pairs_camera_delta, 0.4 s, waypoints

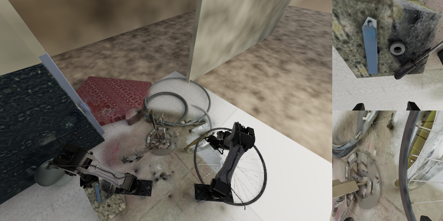R 352 254 1096, -37 2 93, 67 70 25, 66. L -471 488 871, 12 80 58, 86 -38 34, 43. Camera 1276, 0 -63 -78

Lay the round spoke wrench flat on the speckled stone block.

R: position x=+0 y=+0 z=+0 grip=+1 | L: position x=+16 y=-19 z=-24 rotation rx=+0.3 ry=+2.3 rz=-1.3 grip=+1
